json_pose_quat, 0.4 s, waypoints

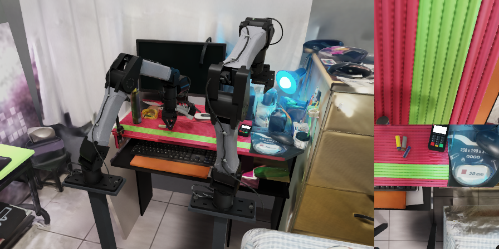R 275 -271 316, 46 1 -89, 1 -100 -1, 92. L 393 62 55, 2 0 -100, -99 -16 -1, 41. Camera -626 -267 669, 84 21 -50, 24 -97 0
{"right": {"position": [0.275, -0.271, 0.316], "rotation": [0.006, -0.972, -0.003, -0.235], "gripper": 0.092}, "left": {"position": [0.393, 0.062, 0.055], "rotation": [0.003, -0.762, 0.648, -0.007], "gripper": 0.041}}

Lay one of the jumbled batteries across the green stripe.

{"left": {"position": [0.397, 0.055, 0.048], "rotation": [0.012, -0.707, 0.707, -0.019], "gripper": 0.031}}
